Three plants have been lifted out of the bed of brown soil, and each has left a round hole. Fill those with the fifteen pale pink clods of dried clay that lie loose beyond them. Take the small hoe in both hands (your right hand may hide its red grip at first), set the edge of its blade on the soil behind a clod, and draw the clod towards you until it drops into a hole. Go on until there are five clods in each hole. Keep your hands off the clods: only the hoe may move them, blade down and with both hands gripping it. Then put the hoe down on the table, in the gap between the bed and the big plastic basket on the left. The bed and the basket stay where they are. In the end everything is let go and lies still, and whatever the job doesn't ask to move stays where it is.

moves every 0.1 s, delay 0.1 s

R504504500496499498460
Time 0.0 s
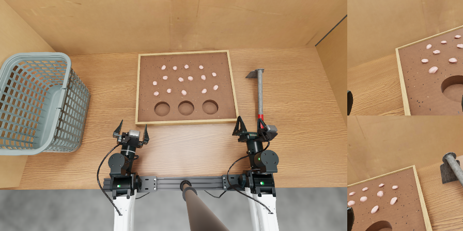C571 R570674309498506600595530500094 L451678306512508599595528486095

R509509501492499496460
R519518500482495492479
R524522499476490490500
R528523495473481493500
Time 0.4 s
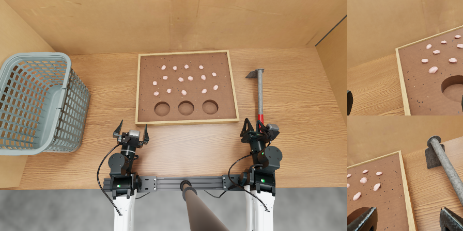C571 R578684309504524597596526490053 L451678306512508599595528486095

R525525494474472497500
R525525494482468504500
R527522496492467506500
R531516498503473505500
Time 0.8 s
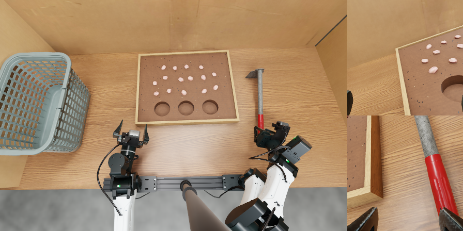C571 R590699304491560580594531488053 L451678306512508599595528486095

R537514500510479502500
R533506503514485498500
R528502504514490496500
R517495506512493495500
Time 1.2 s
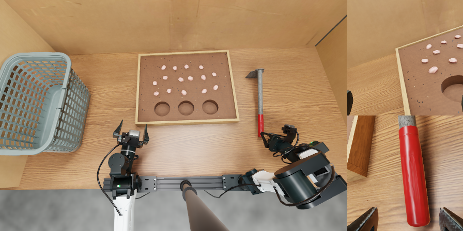C571 R601710300466561572589546504053 L451678306512508599595528486095

R511492506509496496500
R507491506507498497500
R507492506506499499500
R507492505505500500500
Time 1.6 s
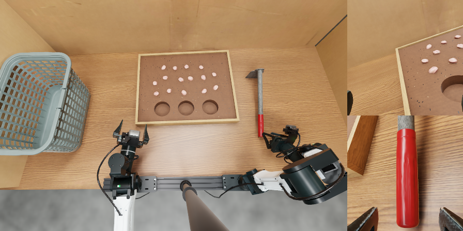C571 R603711300464558573590542511053 L451678306512508599595528486095

R507493505504501500500
R505494504503501500500
R503496502
R502498501
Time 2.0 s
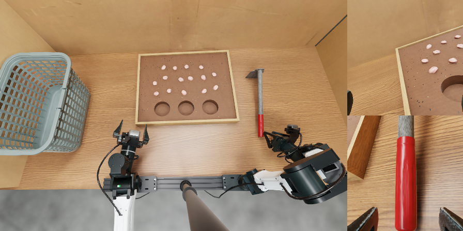C571 R604709301465556575590541512052 L451678306512508599595528486095

hold
hold
hold
R497504506
R494508512
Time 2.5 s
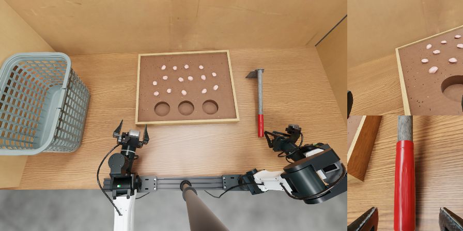C571 R605709302465555576591540512052 L451678306512508599595528486095

R487514518499501503500
R475521522497501507500
R472523518495502510500
R474522514493503511500
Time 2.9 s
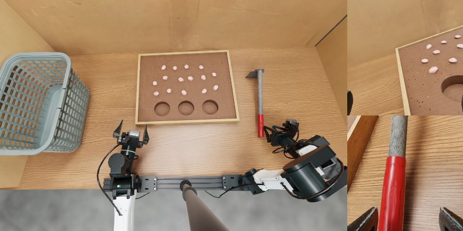C571 R605711310468553578593533515052 L451678306512508599595528486095

R480520508492503510500
R483518505492503508500
R487515500493503506500
R489512497494502504500
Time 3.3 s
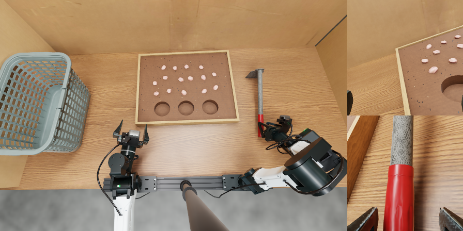C571 R601715315466553578591538514052 L451678306512508599595528486095

R490510495495501503500
R490509495496501502500
R490509495496500502500
R490509495496500502500
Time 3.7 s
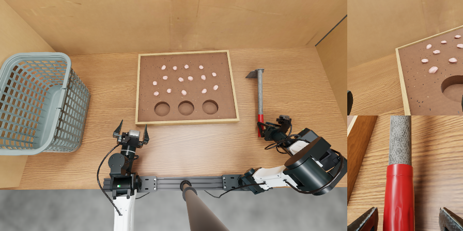C571 R601715315466553578591540512052 L451678306512508599595528486095

R494506497497500501500
R496504498
R498502499
hold
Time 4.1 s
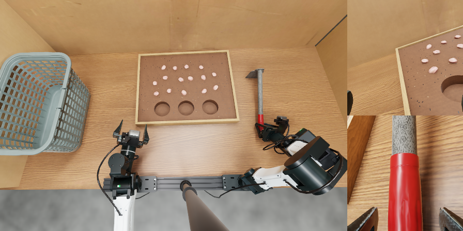C571 R599717314466555576590542510052 L451678306512508599595528486095

hold
hold
hold
R499499500500500500460 L508495502501503502461
R498498500500500500460 L516491505502506504461
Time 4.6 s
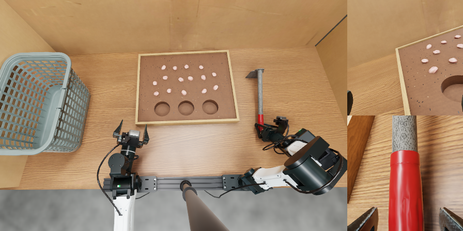C571 R598717314466556576590542510042 L451678306512508599595528486084

R499498500500500500470 L533479512505512509483
R500499500500500500475 L545468517507515514500
R500499500500500499475 L558460526509518519500
R500499500500500499475 L564453532513519521500
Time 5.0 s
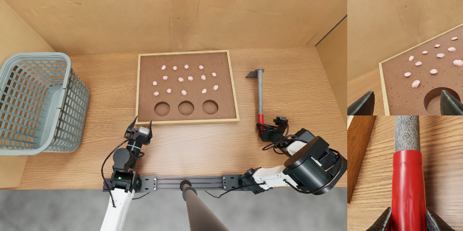C571 R598717314465555576590542511026 L465673310529505595589536471056

R500490500497500500490 L569458538514520522500
R500481501494500500490 L572463539515521522500
R502466505491500498490 L577470539517522521500
R507456509489501496490 L582475537518524519500
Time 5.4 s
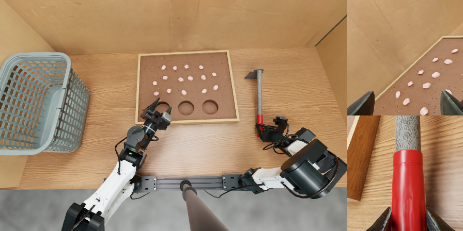C571 R596714313463558572588546509026 L487663324549505587570556457056

R506451510488502495490 L587483534519525518500
R505448510489502494490 L589491531519525517500
R501447509489502495490 L590501527519525516500
R498446508489502495490 L589508523519525515500
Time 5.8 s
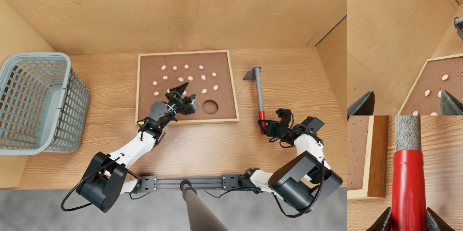C571 R593702313462571559588547501026 L515662338569504572547574451056

R493447506489502495490 L588517518520524514500
R489448505489502495490 L587522513520524513500
R488455507490502496490 L585531507519524512500
R489461509490503496490 L583535504519523511500
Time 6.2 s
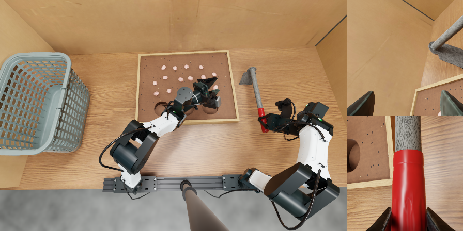C571 R587689311462582543589546492026 L544671346584506554523586455056

R496474511494503497490 L574539499517521510500
R502484513496503497490 L567540495516520508500
R505490512499503498490 L550530493513516506500
R506492509500502498490 L536521493511512504500
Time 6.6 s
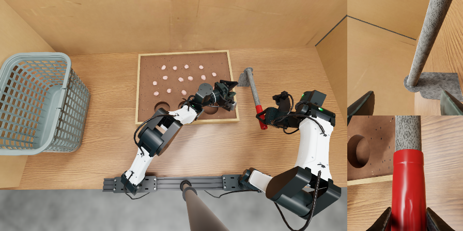C571 R584683313463586535589544487026 L567686348593509537505593464056

R506493506 L521507494508508502500
R507493506 L513499496506505500500
R506493506 L508498497504503500500
R506493506 L507500497502503500500
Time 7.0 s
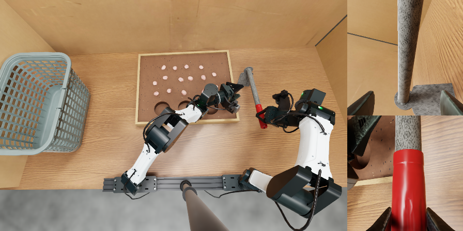C571 R584683313463586535589544487026 L572689347594510531500595470056

R506494505 L507500497502503500500
R504495503 L507500497
R503495502 L505501497
R501496502 L503502497
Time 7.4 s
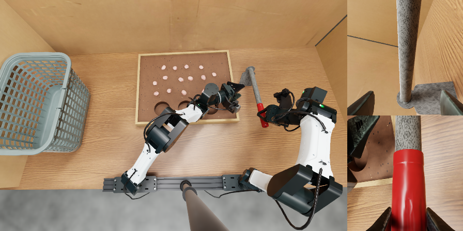C571 R585682314465587534590542485026 L573689347595509530500596472056

R500496502 L502502499
R499497502
R499497502
R499497502
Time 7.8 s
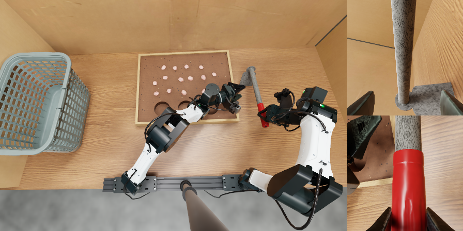C571 R585682314466588534590541485026 L574689346595509529499596472056

R499497502
R498497502
R498497502
R498497502
R499498501
R499498501
R498498501
R498499501
hold
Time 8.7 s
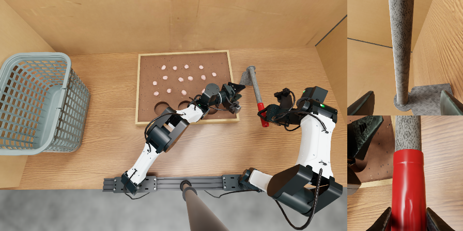C571 R585682314465587535590542485026 L574689346595509529500596472056

hold
hold
hold
L509498501500500499500
L519496502501500498500
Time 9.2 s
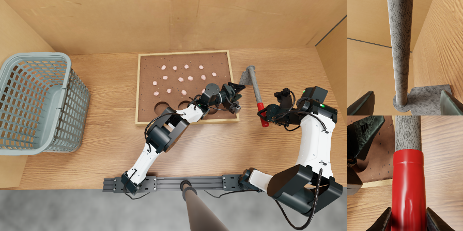C571 R585682315465587535589542485026 L574689346595509529500596472056

L532495504502501498500
L540496506502500498500
L537497508
L530499510
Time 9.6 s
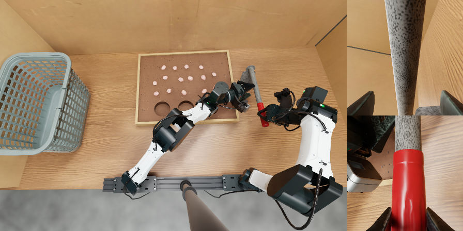C571 R585682315465587535589542486026 L586688347596506526500597474056

L516499509
L504499508
L499499506
L498499505
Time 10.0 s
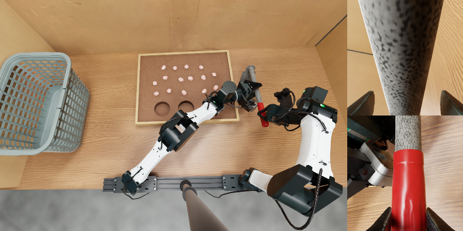C571 R585681315465587535590542486026 L592688348596506526501597475056

L498499505
L498500505
L498500504
L498501503
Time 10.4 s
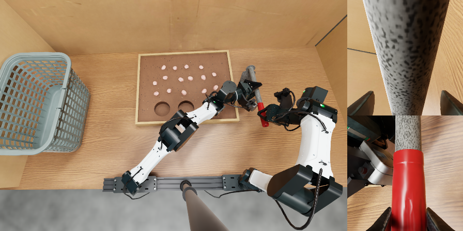C571 R585681315465587535590542486026 L592688348596506527501597475056

L498501503
L499501502
L499501502
hold
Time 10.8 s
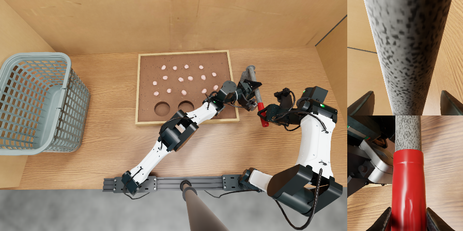C571 R585681315465587535590542486026 L592688348596506528501597475056

hold
hold
hold
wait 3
L499500499500501500460
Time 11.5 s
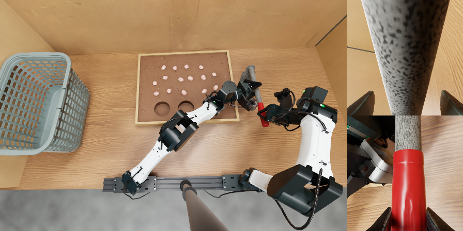C571 R585681315465587535590542486026 L592688349596506528502597475056

L497500499500501500460
L497500498500501500466
L497501498501500500478
L497501498501500500478
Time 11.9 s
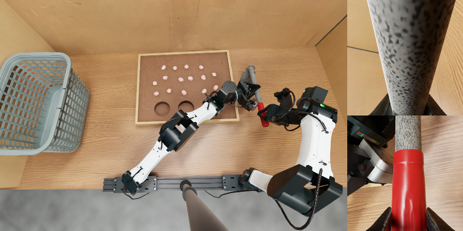C571 R585681315465587535590542486026 L592688349596505528502597474023

L497501499500500500478
R499492499 L497493498
R499483499 L496484498
R498468500 L495470498
R497455503 L493455500
R492451505504499500490 L486449502503499501490
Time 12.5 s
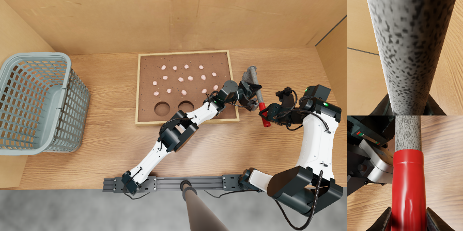C571 R585677313466588533590541483026 L593684347596506526502596471023

R487454505504498500490 L481451504504499501490
R468466504503497501490 L460463503503497501490
R450475502502496501490 L441473501503496501490
R438483499502495501490 L427482499502494502490
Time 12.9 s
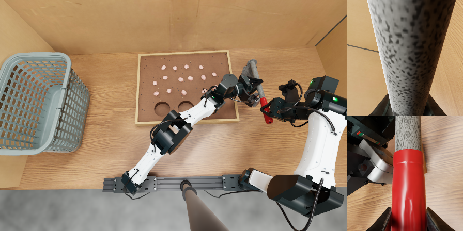C571 R581666314465588533590541485026 L588673347596506527502596472023

R434487497501495502490 L423486497502494502490
R433492495500495502490 L422492494501494502490
R433497494498496502490 L423498493499495503490
R437501494497497502490 L428502492499496503490
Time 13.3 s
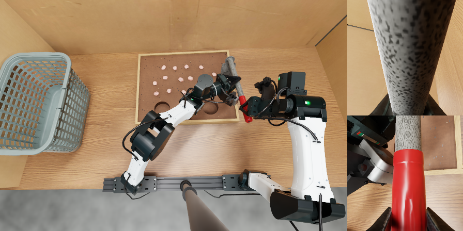C571 R557661314462587531591542495026 L560668348593506537504596474023

R440502494497498502490 L432502492499497502490
R455509494 L449508491
R466517495 L461515492
R481523496 L477521493
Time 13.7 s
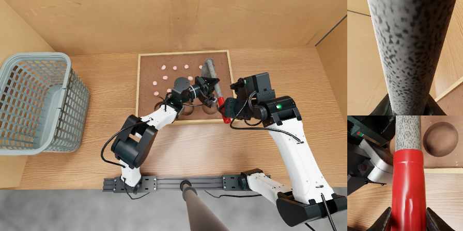C571 R538663313459587529590543499026 L540669347591507541504596473023

R490523496 L486520493
R497522497 L494519493
R499524496 L496521493
R500523495 L497521491
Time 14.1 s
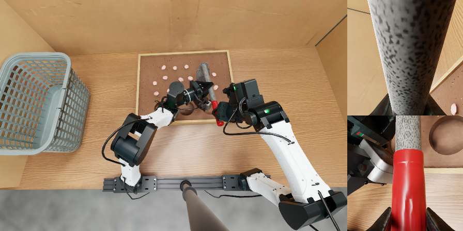C571 R534669312458586529590544499026 L536676347590508542504596474023

R501521493 L498519490
R501514494 L498512491
R502509496 L499506492
R502507497497502499490 L499506493
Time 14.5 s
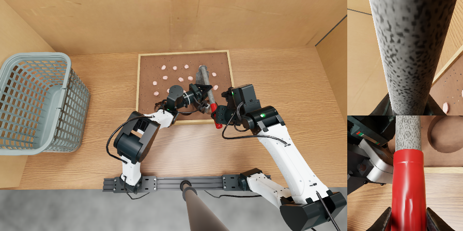C571 R534673311458586529590544500026 L536680346591508542504596474023

R501507497497502499490 L499506493
R501507497497502499490 L498506493
R502507497497502499490 L499506493
R502507497497502499490 L499506494
R502506498497502499490 L499506494
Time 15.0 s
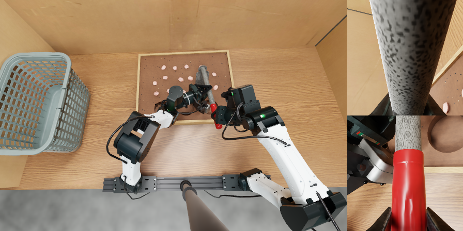C571 R534674311458586529590544500026 L535680345591507542504597474023

R502506499497502499490 L499505495
R502505499498502499490 L500505495
R502505499498502499490 L500505495
R502505499498502499490 L500505496
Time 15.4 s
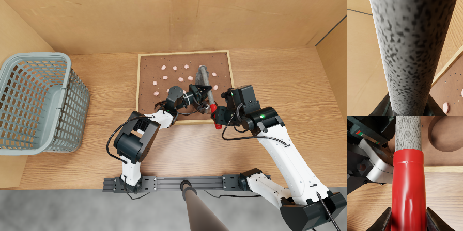C571 R534674310458586529590544501026 L535680345591507542505597475023

R502504500498502499490 L500504496
R502504500498502499490 L500504496
R502504500 L500504497
R502503500 L500504497
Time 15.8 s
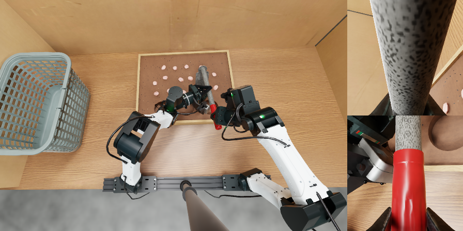C571 R534674310458586529590544500026 L535680345591507542504597475023

R502503500 L500504497
R502503500 L500504497
R502503500 L500504497
R502503501 L500504498
R502502501 L500503498
R502502501 L500503498
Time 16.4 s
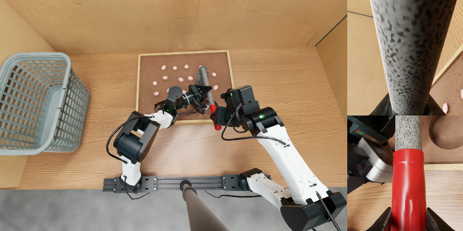C571 R533674310457586528590544500026 L535680345591507541504597475023

R502502501 L500503498
R502501501 L500502498
R502501501 L500502499
R502501502 L500502499
R502501502 L500502499
R502501502
R503501495 L501503492498499500490
R504502488500500499490 L503504485497499500490
R507500475499501499490 L504502475496498500490
R511496467498501498490 L508500466495499500490
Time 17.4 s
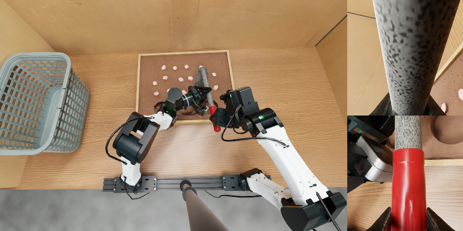C571 R533675307456586526589545500026 L535681342591507541504597476023

R511492460499502498490 L510498457494499499490
R511491458499503498490 L510499454493500499490
R509488460500504497490 L508497456493500499490
R507486464501504497490 L506494460493500499490
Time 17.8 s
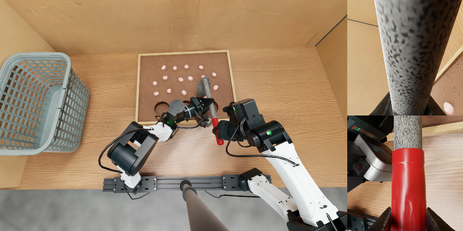C571 R534674295456587520589546497026 L536680329591508540503596473023

R506482473503504497490 L504488469495500499490
R507478480505504497490 L504483476496499499490
R507473491506503497490 L503476487498498499490
R507469499508502497490 L502469495500497498490
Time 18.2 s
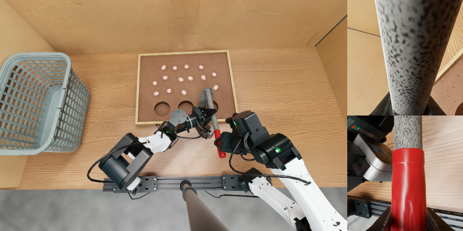C571 R535670281456589516589545491026 L538679315593512536501594466023

R507474506510501497490 L501471503503496497490
R507480508511499497490 L500474508505495497490
R507484509512499497490 L500476511507495497490
R507485509512499497490 L500476511507495497490
